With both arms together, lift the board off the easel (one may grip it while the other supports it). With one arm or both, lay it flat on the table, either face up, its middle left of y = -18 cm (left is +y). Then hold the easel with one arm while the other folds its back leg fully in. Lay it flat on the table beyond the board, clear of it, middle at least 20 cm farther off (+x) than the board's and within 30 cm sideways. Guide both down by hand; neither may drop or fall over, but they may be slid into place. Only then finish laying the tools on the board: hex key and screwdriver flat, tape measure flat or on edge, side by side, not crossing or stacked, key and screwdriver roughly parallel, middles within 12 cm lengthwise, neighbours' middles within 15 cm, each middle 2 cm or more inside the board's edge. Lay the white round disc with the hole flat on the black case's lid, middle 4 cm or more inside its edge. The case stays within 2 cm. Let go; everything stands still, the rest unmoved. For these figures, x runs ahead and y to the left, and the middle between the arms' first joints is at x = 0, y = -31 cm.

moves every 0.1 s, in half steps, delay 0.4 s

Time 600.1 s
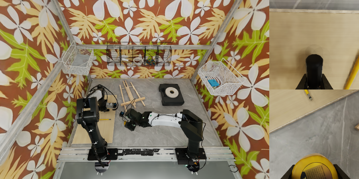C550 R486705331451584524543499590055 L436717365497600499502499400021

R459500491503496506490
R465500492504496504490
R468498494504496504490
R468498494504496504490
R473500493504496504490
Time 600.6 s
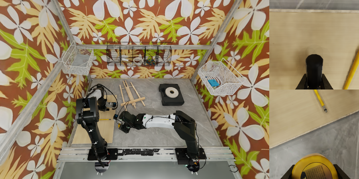C550 R476706327448583522538499592055 L436715366498600499501499400021

R473504491504496502490
R477504493
R482502498
R488500501
R492500501
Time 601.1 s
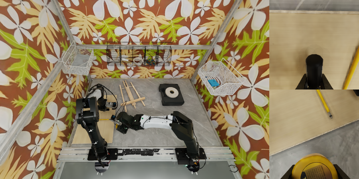C550 R472706326446582521536500593055 L436715366499600499501499400021

R492500501
R492500501
R492500501
R492500501
R494498501
R496498502
R496496502
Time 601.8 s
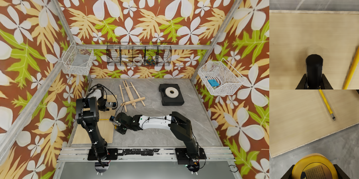C550 R470706325446582521536499593055 L436715366499600499501499400021

R498498502
hold
hold
hold
hold
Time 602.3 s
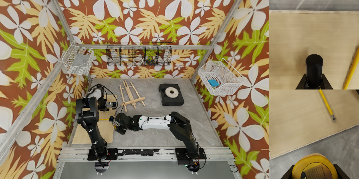C550 R469707325446581522535498594055 L436715366499600499501499400021

hold
L500522500
L500544500
L500546498
L501542490
R478508500 L501524490498500500514
R454514499 L501512492500500500512
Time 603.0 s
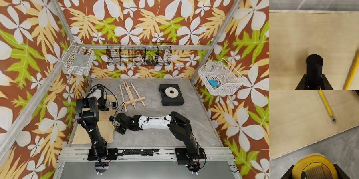C550 R469706326445581522535498594055 L436715367499600500501500400021

R432520498 L501508488498500500519
R426526496 L502504486496500500508
R438526495 L502474484496500500505
R448526496497502494490 L500444484
R462524498497504494490 L499422488
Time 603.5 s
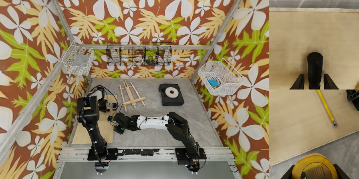C550 R464707326444580522535498594055 L436720368499600501501501400034

R464524496497504494490 L493402493
R466524496495504493490 L487396492
R466524494495504493490 L483404486
R485538494495504493490 L490436479492502499500
R501552494495504491490 L499464472492504499500
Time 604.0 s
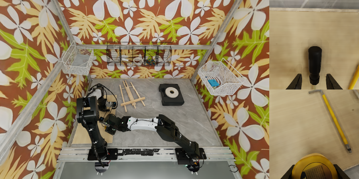C550 R449711326442579522533497594055 L436714368499600500501500400040

R513552495495506491490 L505482470492504499500
R510544497497506494490 L505486476
R508532497496504496514 L504486482
R506524497498504498505 L504486486
R506520497 L503488488
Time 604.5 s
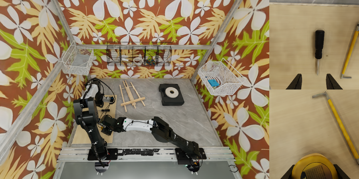C550 R443715326443579522533498594055 L433702370499600501502501400040

R511526495497504494500 L503492490
R515528494495504491500 L503500494
R517528494495504491500 L503506494
R515528494495502491500 L502506496
R517524494497502492508 L500506498
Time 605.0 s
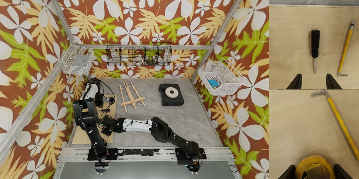C550 R442716327442578523533498594060 L433700368499600500501500400040

R515516496497502494508
R527484495
R537454496
R543428497
R538416498
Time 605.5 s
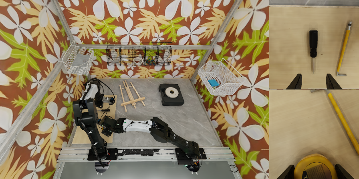C550 R443718326444579522535498594065 L433700367499600499501499400040

R530410505
R527414511503498506500
R529428513503498506500
R525440513502498504500
R520444516501498506500
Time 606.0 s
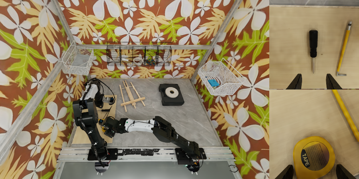C550 R450716324448583521535498594067 L433700367499600499501499400040

R516444516503498506500
R517442512503496506500
R513438512503496508500
R511436511503496508500
R507440511503496508500
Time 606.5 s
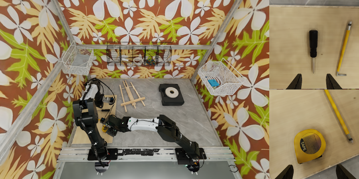C550 R454712325448583522536498593067 L433700367499600499501499400040

R505446509503496508500
R503452506503496508500
R503454506503496508500
R499450508503496508500
R495446507503496510500
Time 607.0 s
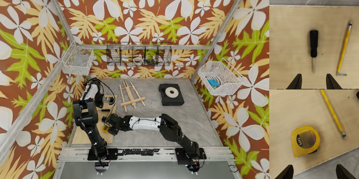C550 R457709326448583522537498593067 L433700367499600500501500400040

R495448507503496510500
R495464506501496506500
R498486502
R498506500
R498508498
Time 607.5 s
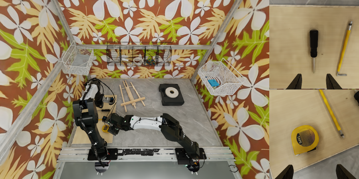C550 R457707326447582522536498593067 L433700367499600500501500400040

R498508500
R498508500
R498508500
R500512500
R502514498
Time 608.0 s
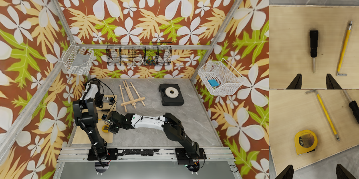C550 R457702327445580522534498594067 L433700367499600500501500400040

R502516498
R502516500
R502514500
R502512500
R500506500
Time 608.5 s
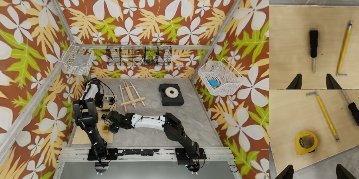C550 R457701327444580522534498594067 L433700367499600499501499400040

hold
hold
hold
hold
hold
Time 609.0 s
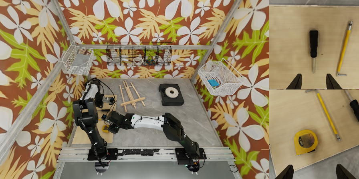C550 R457703327445581522534498594067 L433700367499600499501499400040

hold
hold
hold
hold
hold
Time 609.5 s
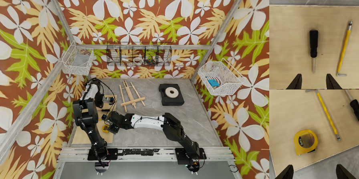C550 R457703327445581521534498594067 L433700367499600499501499400040

done
